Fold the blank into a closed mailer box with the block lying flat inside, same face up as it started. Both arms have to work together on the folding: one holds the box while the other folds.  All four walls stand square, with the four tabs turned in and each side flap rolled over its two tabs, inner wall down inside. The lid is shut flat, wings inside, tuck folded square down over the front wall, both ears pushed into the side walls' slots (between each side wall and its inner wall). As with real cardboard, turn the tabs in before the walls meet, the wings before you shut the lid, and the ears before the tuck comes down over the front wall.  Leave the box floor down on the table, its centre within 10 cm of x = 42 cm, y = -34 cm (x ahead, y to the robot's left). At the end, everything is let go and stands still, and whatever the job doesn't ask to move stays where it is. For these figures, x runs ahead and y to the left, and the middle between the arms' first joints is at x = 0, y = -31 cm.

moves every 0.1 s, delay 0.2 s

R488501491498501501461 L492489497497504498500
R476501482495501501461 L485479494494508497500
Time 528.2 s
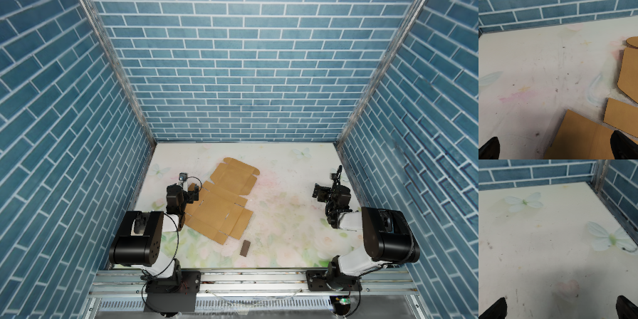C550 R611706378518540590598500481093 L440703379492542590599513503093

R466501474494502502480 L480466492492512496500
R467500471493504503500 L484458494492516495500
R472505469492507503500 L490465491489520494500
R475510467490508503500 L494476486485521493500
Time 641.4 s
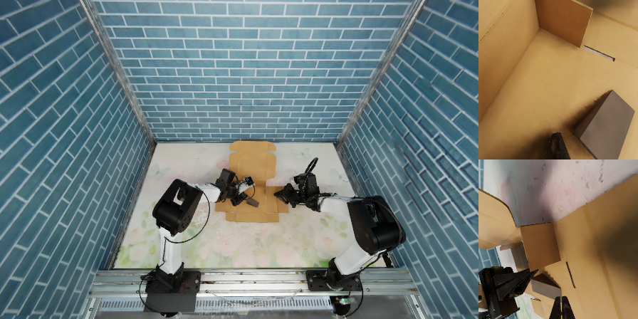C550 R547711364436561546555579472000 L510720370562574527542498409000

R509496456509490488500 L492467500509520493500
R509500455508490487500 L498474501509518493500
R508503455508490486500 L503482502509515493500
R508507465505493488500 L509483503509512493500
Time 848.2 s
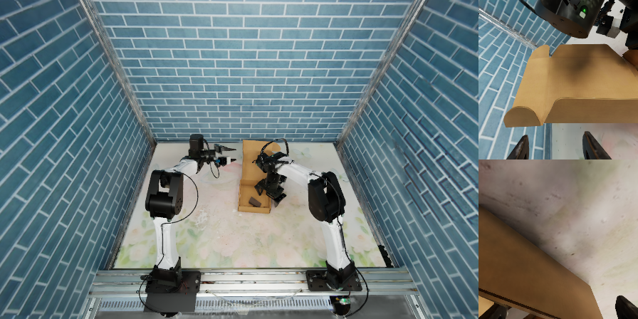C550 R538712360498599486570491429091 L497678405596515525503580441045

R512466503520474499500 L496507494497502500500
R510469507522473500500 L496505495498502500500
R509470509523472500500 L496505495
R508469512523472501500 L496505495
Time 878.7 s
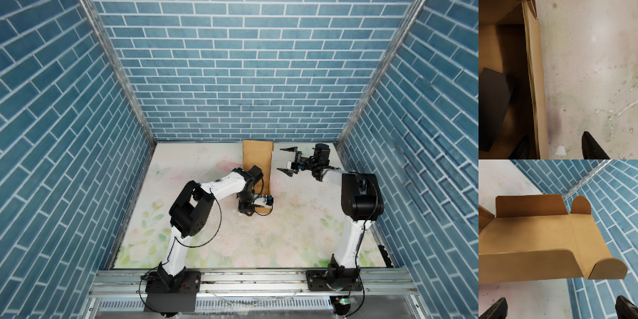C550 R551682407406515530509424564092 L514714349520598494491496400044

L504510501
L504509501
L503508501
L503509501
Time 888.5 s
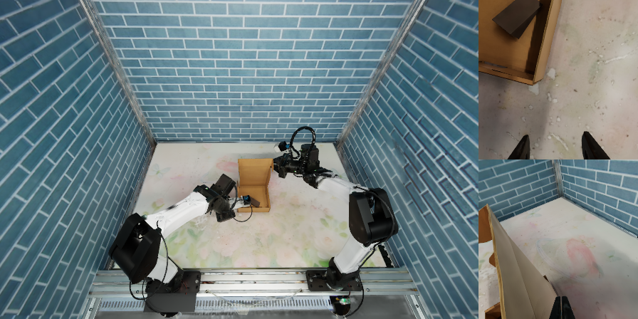C550 R533676390412528538544519588000 L489701340529593522532513406044

R496516479496499492500 L470484494498488486500
R498518480496500492500 L471487493497489487500
R499521478496502490500 L484488495499493491500
R500526476496504489500 L497490496500499494500
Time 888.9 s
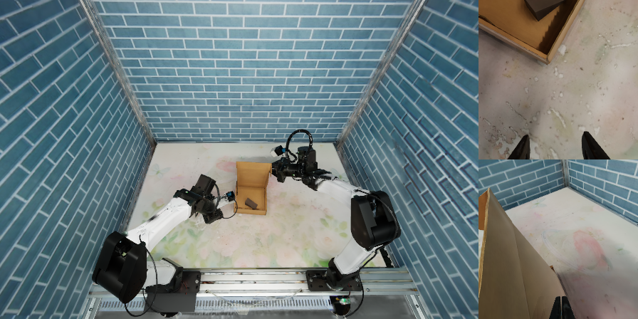C550 R532679384413535536544517588000 L477698339536590525550504413044

R501531475496505488500 L503492497501502497500
R502533477496506487500 L502493498502501498500
R503535481496506487500 L502493500503501498500
R503536483496507487500 L502493501503500498500
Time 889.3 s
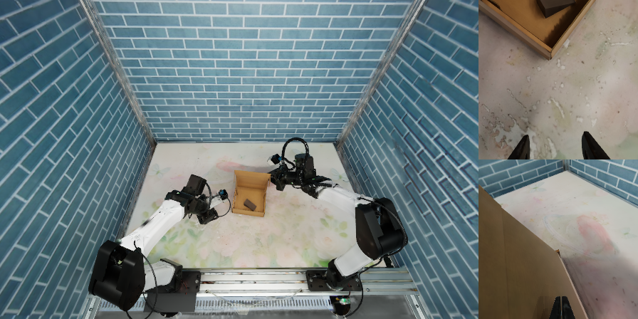C550 R531685376418543538548514587000 L477698338538589523550501413044

R503535485496507487500 L501493501503500498500
R503533487496507488500 L501493501503500499500
R504530489497506489500 L501493501503500499500
R504527490497506490500 L501493501503500499500
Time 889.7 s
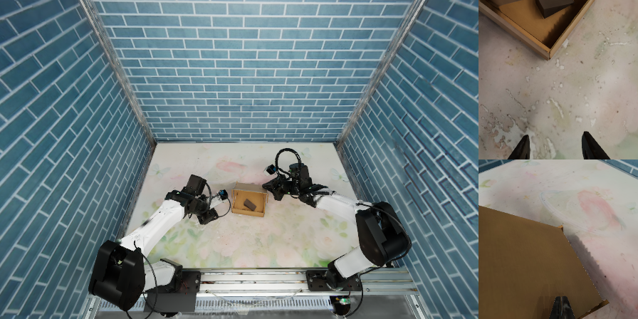C550 R532695370426554540553510584000 L477698338539589523550501413044

R504521494497505492500 L501493501503500499500
R503517496498505493500 L501493501503500499500
R503515498497505494500 L501493501503500499500
R503517496496505494500 L501493501503500499500
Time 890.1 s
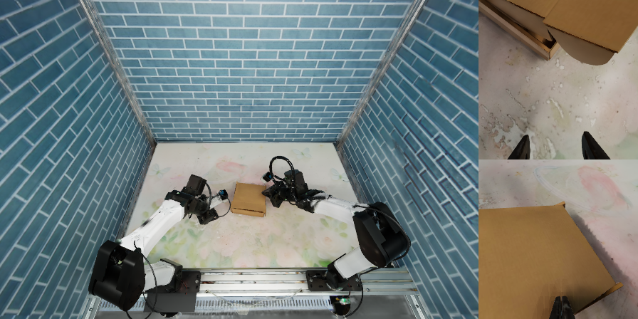C550 R533701367433561542557506582000 L477698338539589523550501413044

R502515496496504496500 L501493501503500499500
R502517496495504496500 L501494501
R502518496495504496500 L500497501
R502518497495504495500
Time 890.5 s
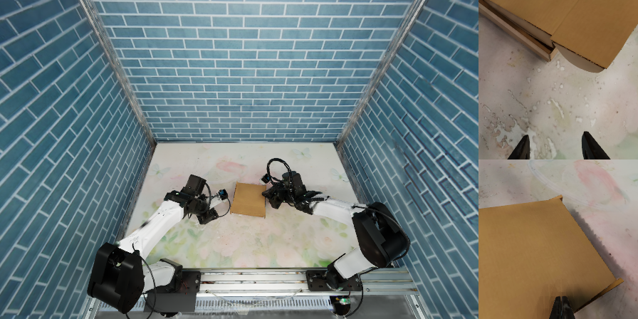C550 R533703366436563544559503581000 L477696338539588525549503413044

R502520496494503495500
R502519497494503496500
R502518497494502497500
R502516497494502497500
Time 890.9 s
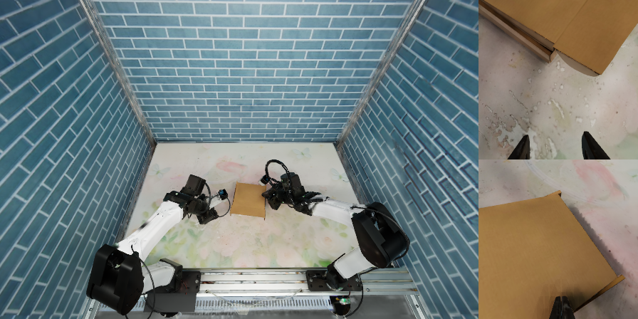C550 R533704366439565545560501580000 L477696338540588525549503413044

R502515496494502498500
R502515496494502498500
R501515496494502498500
R501515496494501498500
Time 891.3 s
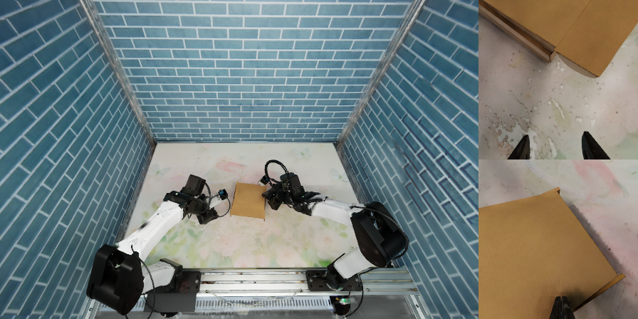C550 R533705366440566545561501579000 L477696338540588525549503413044

R501514496494501498500
R501515496494501498500
R501515496494501498500
R501514496494501498500
R501514496494501498500
R501514496494501498500
R501514496495501498500
R501514497495501498500
R501512497495501499500
R501510497496501499500
R501509498496501499500
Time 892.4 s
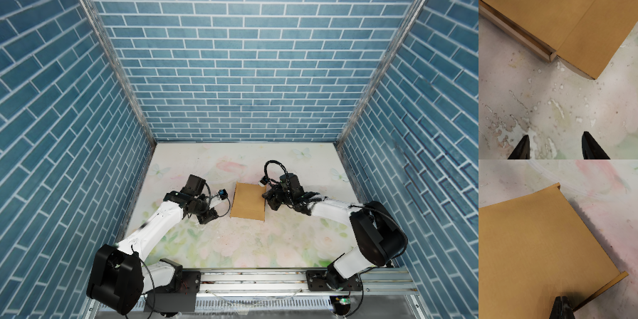C550 R533706366440567545561502579000 L477696338540588525549503413044

R501509498496501499500
R501509498496501499500
R501509498496501499500
R500509498496501499500
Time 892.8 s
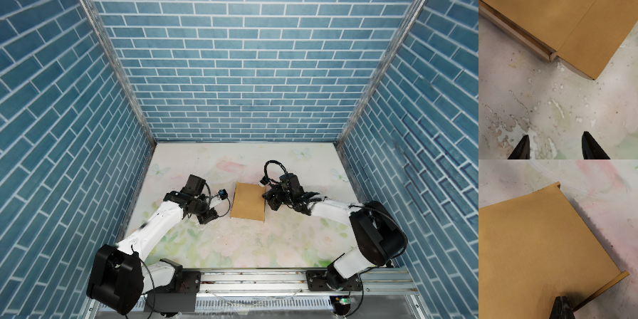C550 R533706366440567545561502579000 L477696338540588525549503413044

R500507498497501499500
R500503499
hold
hold
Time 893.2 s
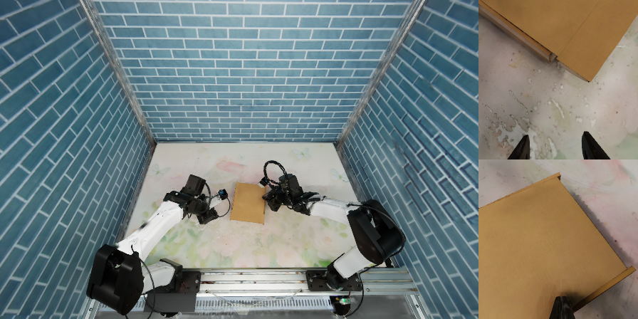C550 R534708365441569543562504579000 L477696338540588525549503413044

hold
R500490501 L501500501500500500460
R501481501500499501500 L501500501500500500460
R502477507501493503500 L500500501500500500478
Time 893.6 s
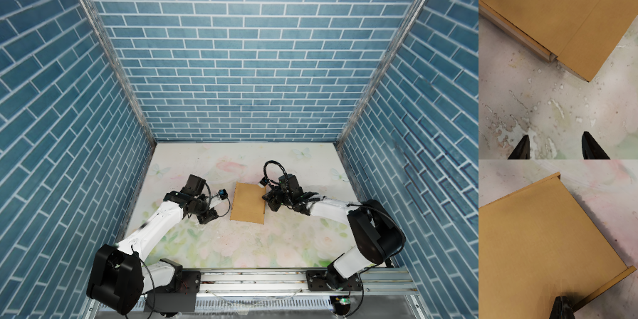C550 R534708365442569543562504578000 L477696338540588525549503413022

R502475513504487507500
R503478518505481510500
R504486519505476511500
R501493516504472512500
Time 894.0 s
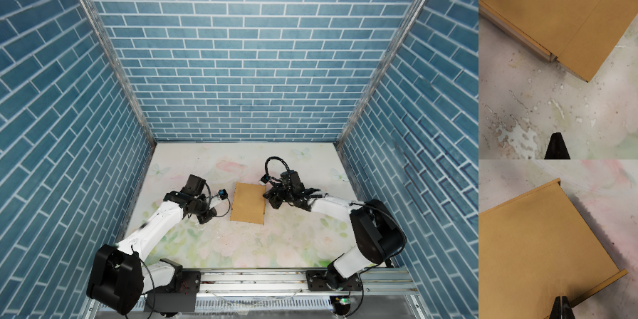C550 R535704368437567539557506582000 L477696338540588525549503413000

R500495513504469512500
R499492511505468514500
R500489511506468514500
R501490509505468515500 L514500498499492500500
